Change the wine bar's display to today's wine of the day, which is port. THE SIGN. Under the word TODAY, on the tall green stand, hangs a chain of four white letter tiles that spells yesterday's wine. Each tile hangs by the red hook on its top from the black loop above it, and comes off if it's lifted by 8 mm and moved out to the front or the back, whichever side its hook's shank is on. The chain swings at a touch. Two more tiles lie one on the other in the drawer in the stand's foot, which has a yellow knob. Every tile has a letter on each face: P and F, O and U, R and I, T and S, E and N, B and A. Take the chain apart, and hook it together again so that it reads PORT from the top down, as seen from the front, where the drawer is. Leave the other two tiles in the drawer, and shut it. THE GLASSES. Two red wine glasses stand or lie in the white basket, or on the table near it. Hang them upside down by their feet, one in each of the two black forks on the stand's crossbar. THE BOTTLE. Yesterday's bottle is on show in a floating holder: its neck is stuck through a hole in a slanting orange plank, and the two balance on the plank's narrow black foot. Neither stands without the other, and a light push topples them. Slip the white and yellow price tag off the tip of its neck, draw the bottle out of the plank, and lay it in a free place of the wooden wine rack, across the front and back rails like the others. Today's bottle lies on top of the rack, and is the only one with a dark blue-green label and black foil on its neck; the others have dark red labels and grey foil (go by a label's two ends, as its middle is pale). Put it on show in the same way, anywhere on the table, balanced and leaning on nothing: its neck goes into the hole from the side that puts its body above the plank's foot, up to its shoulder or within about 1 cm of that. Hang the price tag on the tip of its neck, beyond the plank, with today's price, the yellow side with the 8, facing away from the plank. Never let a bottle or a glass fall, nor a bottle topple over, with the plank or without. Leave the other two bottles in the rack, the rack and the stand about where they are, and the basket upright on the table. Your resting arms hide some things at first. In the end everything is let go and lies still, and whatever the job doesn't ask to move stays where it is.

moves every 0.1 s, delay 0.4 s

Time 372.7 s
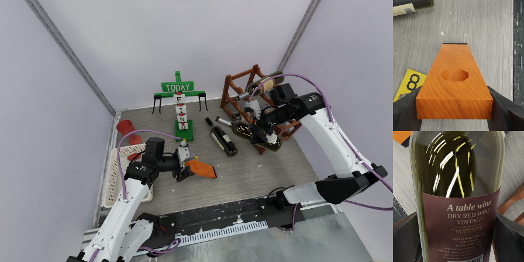C557 R564641337444582515542512590074 L499655304585548523526500404062

R497479515485523519490
R497478517486522520490
R498478519487522521490
R498477520488522521490
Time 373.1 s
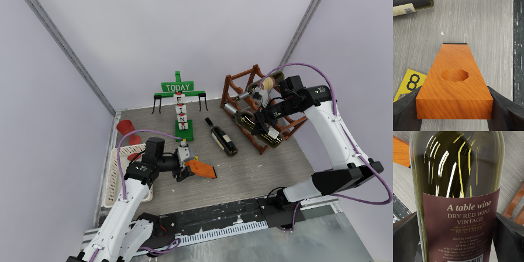C557 R566636344439577521559527576074 L499655304585548523526500404062

R500477521489523521490
R501476521490523521490
R503476521492523521490
R504476521493524521490
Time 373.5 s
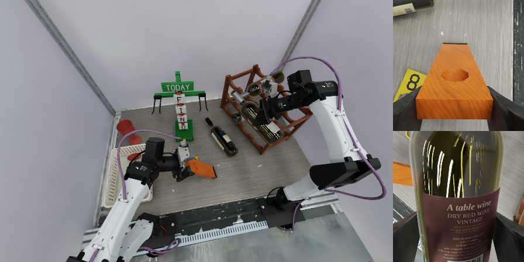C557 R569632351435571528571542557074 L499655304585548523526500404062

R504478520494524520490
R505479518494524520490
R506482514495524519490
R507481511496525518490
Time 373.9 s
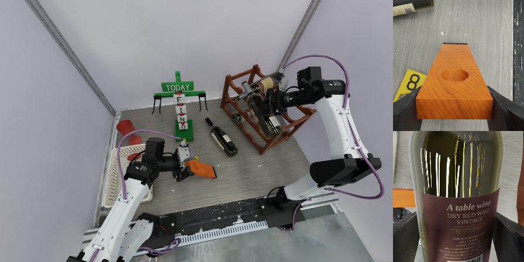C557 R573628359435565539576555534074 L499655304585548523526500404062

R508479511497526516490
R510479512498527514490
R513482515498529511490
R516487517497530509490
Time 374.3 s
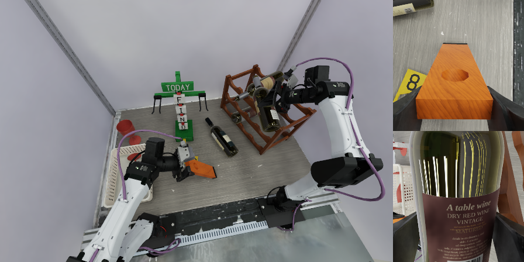C557 R577626365438560550574567511074 L499655304585548523526500404062

R518490519496531507490
R519491521496531506490
R521491523495531504490
R521490525494531503490
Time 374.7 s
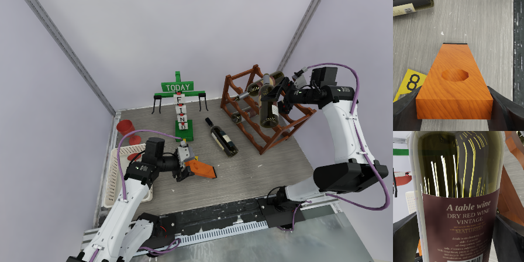C557 R580623369446558561568573490074 L499655304585548523526500404062

R522488528493531501490
R522489531492531500490
R520495530489530499490
R517500527488528499490
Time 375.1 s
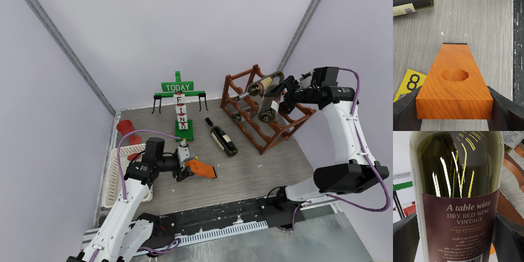C557 R586624373463563568560572466074 L499655304585548523526500404062

R512501518490522499490
R511503513491520499490
R510504509492519499490
R508501509494517498490
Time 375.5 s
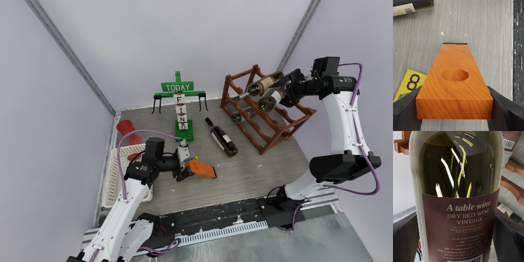C557 R592622384482570569550567445074 L499655304585548523526500404062

R505502509496514498490
R504504506497511499490
R502505503499509499490
R502503503500508499490
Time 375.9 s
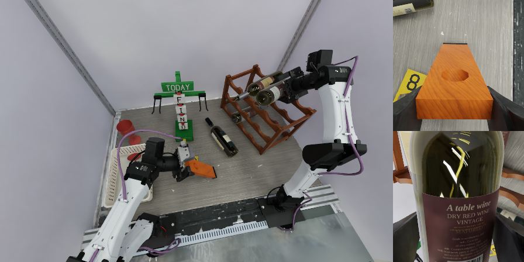C557 R596624388493577563542560432074 L499655304585548523526500404062

R501503504502506499490
R499505504502505499490
R498504503502504499490
R498496503505504499490
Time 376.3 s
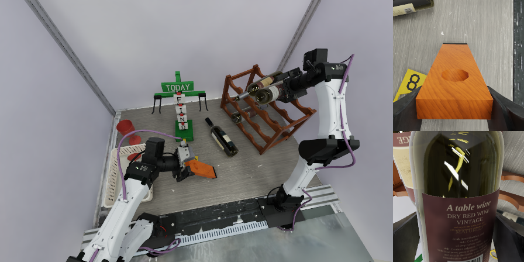C557 R597626389497580560538556426074 L499655304585548523526500404062

R498487504508504499490
R498485504508503499490
R498483501508503498490
R498481501508503498490
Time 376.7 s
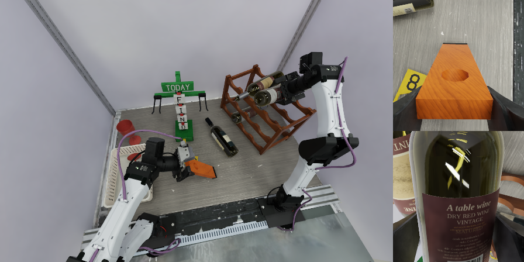C557 R597632389498583555536552423074 L499655304585548523526500404062

R498482500507503499490
R499486500505502499490
R501493501503502500490
R502500502
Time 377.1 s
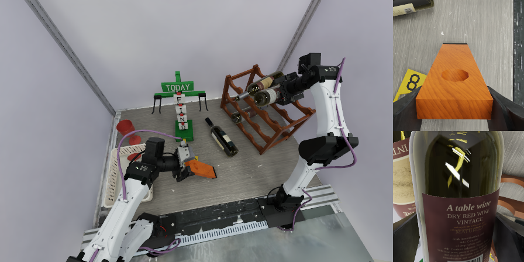C557 R597632390499582557536553423074 L499655304585548523526500404062

R501504502
R500505501
R500505501
R500505501
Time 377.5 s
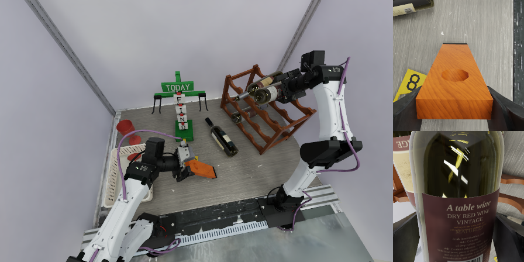C557 R597627390501579562535558426074 L499655304585548523526500404062

R500503501
R500503501
R500502501
R500502501
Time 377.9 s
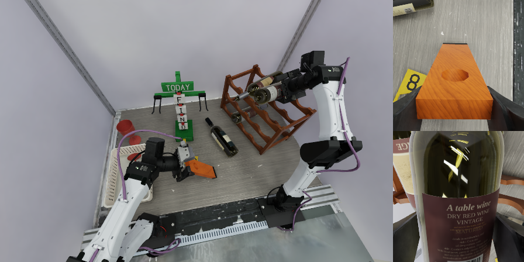C557 R597627390501579561534557426074 L499655304585548523526500404062

R500502501
R500502501
R500502501
R500502501
R500502501
R500502501
R500502500
hold
R500505501
R500509501
R500512500
R500513500500500499490
R500507498
R499500498505500499490
R499496496507500499490
R498498494505499499490
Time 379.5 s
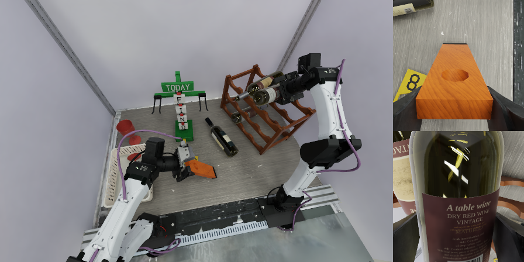C557 R597634390501582558534554423074 L499655304585548523526500404062

R497500493504499499490
R497502494503499499490
R497504493
R497502493
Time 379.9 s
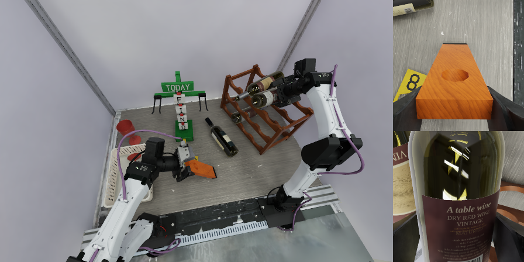C557 R597637391502580560534556425074 L499655304585548523526500404062

R497505494
R496507494
R496510494
R496510494
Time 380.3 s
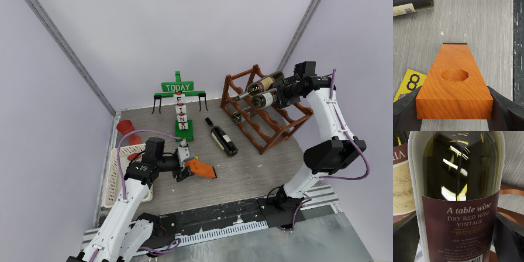C557 R597638391502578563535558426074 L499655304585548523526500404062

R496510494
R496510494497499499490
R496510494497499499490
R496510494497499499490
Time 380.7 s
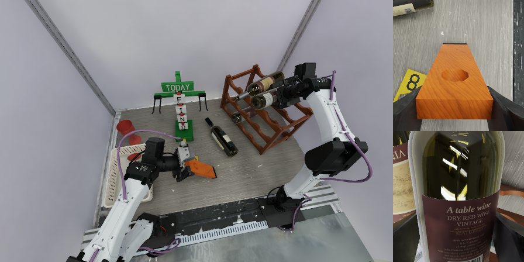C557 R597638391502577564535560427074 L499655304585548523526500404062

R496510494497499499490
R496509494497499499490
R497509495496499499490
R497509495496499499490
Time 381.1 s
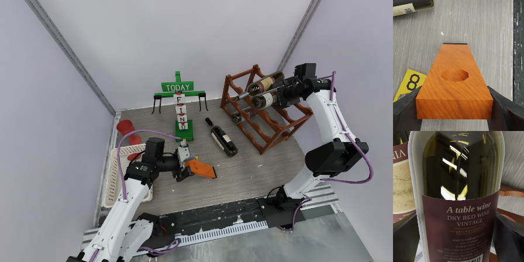C557 R597638391502576565535560428074 L499655304585548523526500404062

R497509495496499499490
R497508495496499500490
R497508495496499500490
R498508496496499500490
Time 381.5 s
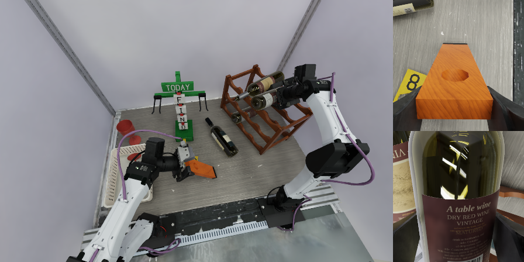C557 R597638391503576565535560428074 L499655304585548523526500404062

R498508496496499500490
R498508496496499500514
R498508496496499501512
R497508496496499501510
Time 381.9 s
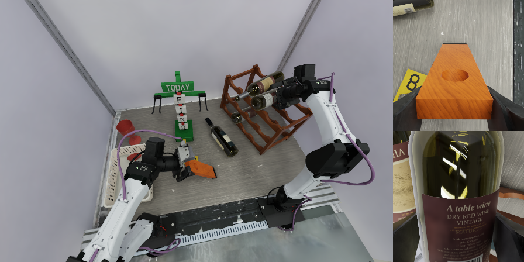C557 R597638391504576565535560428074 L499655304585548523526500404062

R503505498
R508503500
R509502501
R507500501
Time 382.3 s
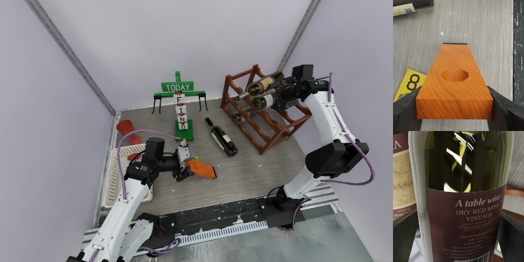C557 R594639390502577564537559428085 L499655304585548523526500404062

R505498502
R508487495
R510476488
R511465481
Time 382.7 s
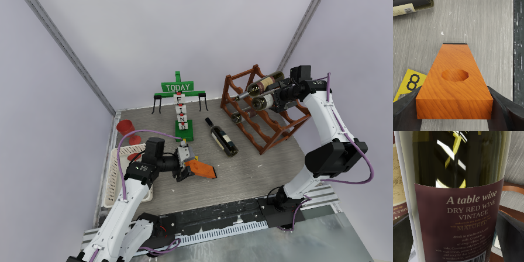C557 R594641389502579562537557427085 L499655304585548523526500404062

R512456475
R506458474501496496500
R498463473500491494500
R488467473499485490500
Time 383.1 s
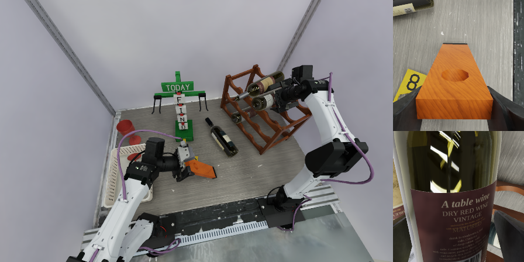C557 R597639388502579561536556425085 L499655304585548523526500404062

R483474474497481487500
R477483475495478484500
R473492477494475482500
R475500477493475481500
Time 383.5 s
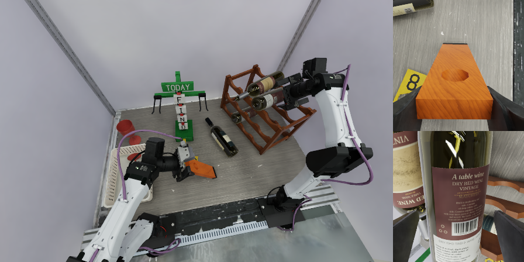C557 R599628382503579562540556427085 L499655304585548523526500404062

R478501477494475481500
R479500477496475481500
R478500478498475481500
R477503478499475482500
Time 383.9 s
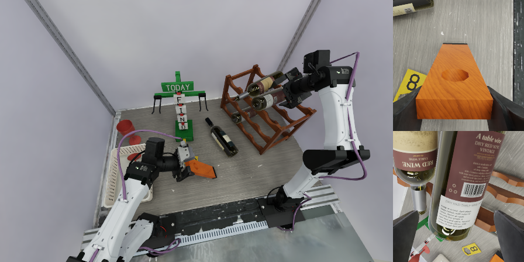C557 R591623377499580559562547438085 L499655304585548523526500404062

R477504479500474482500
R477507479501474483500
R477506477502474484500
R475506478505474485500
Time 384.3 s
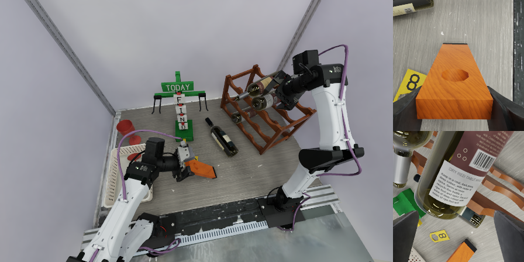C557 R584625371497583555582534454085 L499655304585548523526500404062

R473506481508473487500
R471511484509474488500
R469514488509474490500
R477507496510481493500
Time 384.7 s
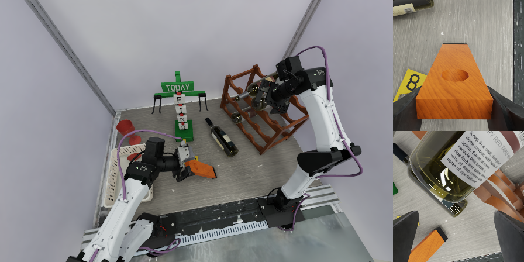C557 R575631364495587548595519476085 L499655304585548523526500404062

R476509500509482494500
R476512502509482495500
R475514501509483495500
R472518501508482496500
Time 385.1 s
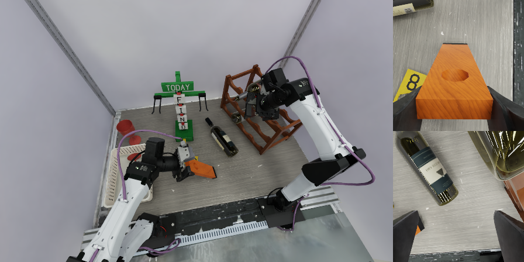C557 R566640357490588546600509503085 L499655304585548523526500404062

R471518505508483497500
R469520508508483498500
R475512508507487499500
R474518510505488500500
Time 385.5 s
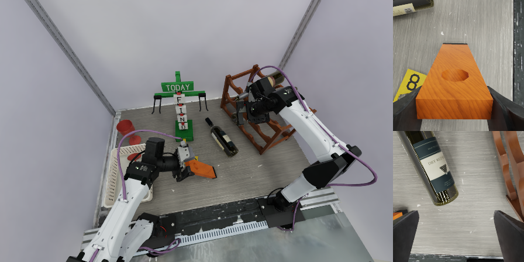C557 R560648355488589544598504519085 L499655304585548523526500404062

R472524511504488500500
R468535511502486499500
R471530507501488499500
R470529508502488500500
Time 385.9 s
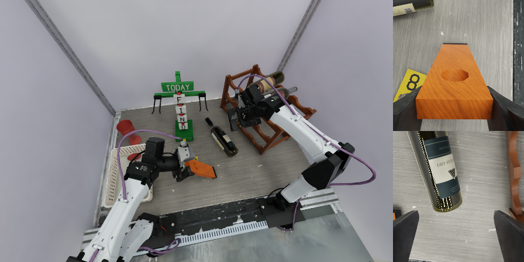C557 R554654356484588545595500532085 L499655304585548523526500404062

R472528508502490502500
R472529509502490502500
R476525507502492502500
R480522505502493502500
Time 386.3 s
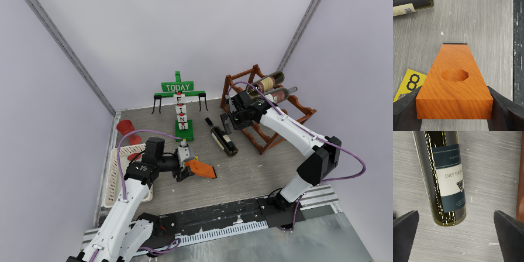C557 R548665358482589541591498542085 L499655304585548523526500404062

R484518503503495502500
R486516503503496502500
R487516502503497502500
R487515501502497502500
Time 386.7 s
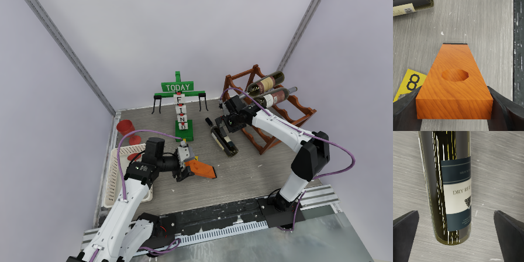C557 R543674360481590539588498548085 L499655304585548523526500404062

R488509500502497502500
R489507501503497502500
R490507500503497502500
R491509499502498502500
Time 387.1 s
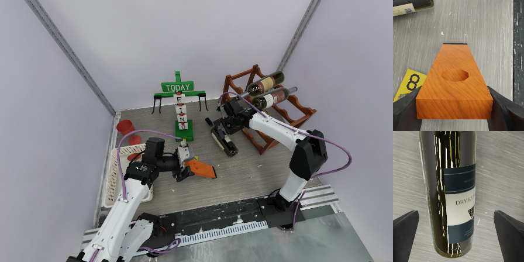C557 R542679360480590540587498549085 L499655304585548523526500404062

R491509499502498502500
R490507500502498502500
R490505500502498502500
R491503499
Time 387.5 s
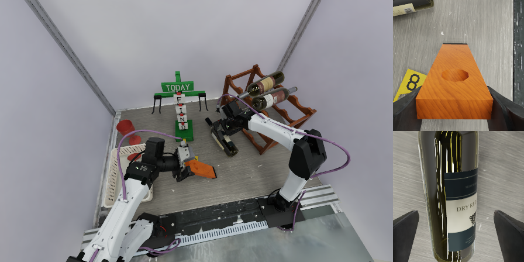C557 R542682360479589540587498549085 L499655304585548523526500404062

R491502498
R492501498
R492501498
R493500498
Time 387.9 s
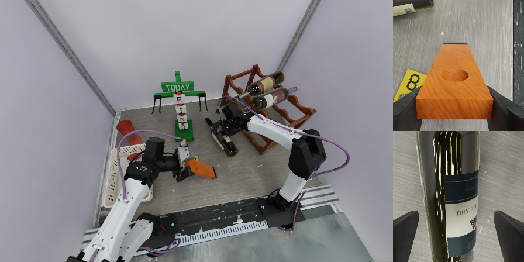C557 R542683361479589541587498549085 L499655304585548523526500404062

R495500499
hold
hold
hold
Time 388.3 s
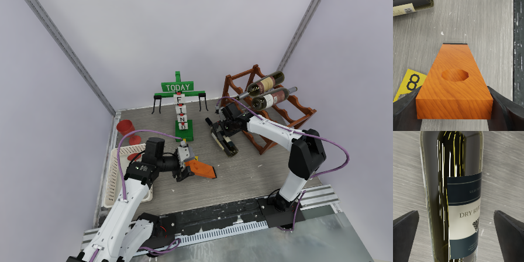C557 R540683361477588541586499551085 L499655304585548523526500403062

hold
hold
R500510500
R500519500499500499500
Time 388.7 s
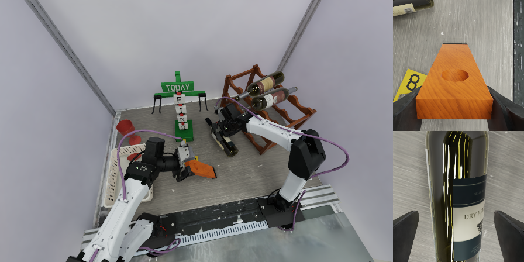C557 R539683360477588541586499551085 L499655304585548523526500403062

R500520500
R499521501
R498518502
R498515502
R498514502500500500500
R498511502
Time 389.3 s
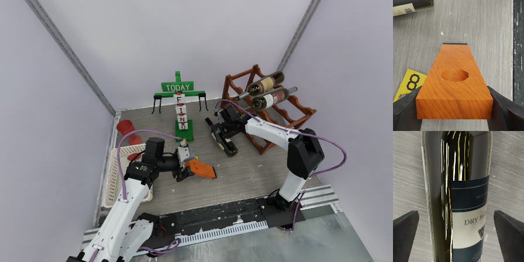C557 R540689360478589540586499551085 L499655304585548523526500403062

R498510503
R498509502
R499510501
R499511500
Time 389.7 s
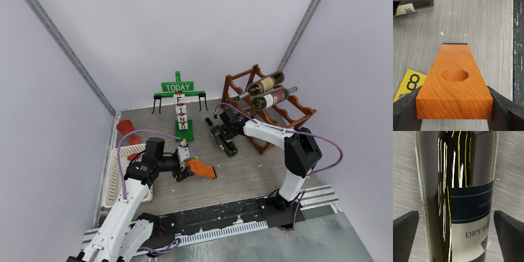C557 R540693360478589540586499551085 L499655304585548523526500403062

R499508500
R499505500
R499502501
hold
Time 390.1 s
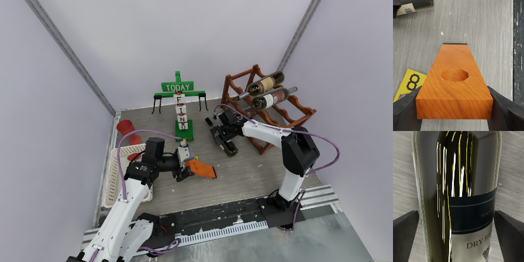C557 R539696360478589540586499551085 L499655304585548523526500403062

hold
R500502499
hold
R500502499
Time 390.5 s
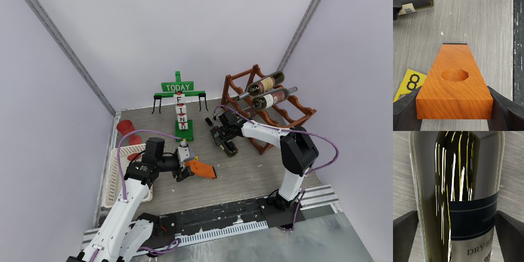C557 R539697361478589540586499551085 L499655304585548523526500403062

hold
R500501500499500500472
R500500500499500500472
R500500500500500500480
R500500500499500500485
R500500500499500500485
R500500500499500500485
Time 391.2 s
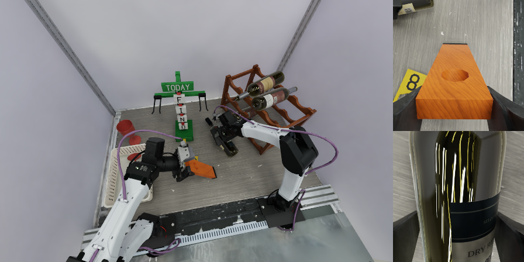C557 R539697361478589540586498551074 L499655304585548523526500403062

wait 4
R500491500
R500483499
R500474499
R501466499
R500459503503500501490
R497452508506500503490
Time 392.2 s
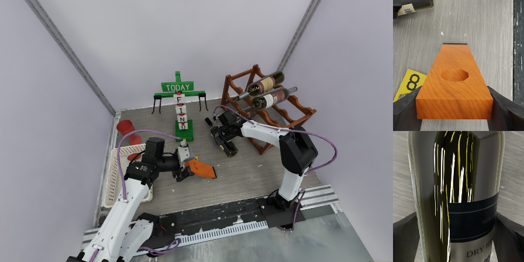C557 R539697360478590539586499551074 L499655304585548523526500403062

R495451511508501504490
R494451512509501505490
R495457512509501505490
R495461512510501505490
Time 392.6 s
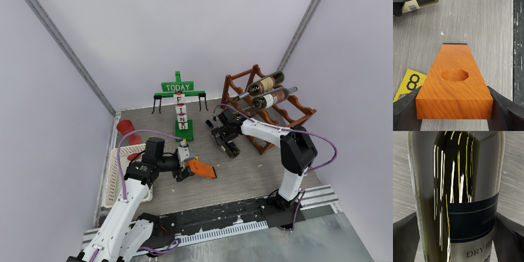C557 R541694357482593532585499552074 L499655304585548523526500403062

R495464512510501505490
R494465513510501506490
R494464513511501506490
R493464514511501506490
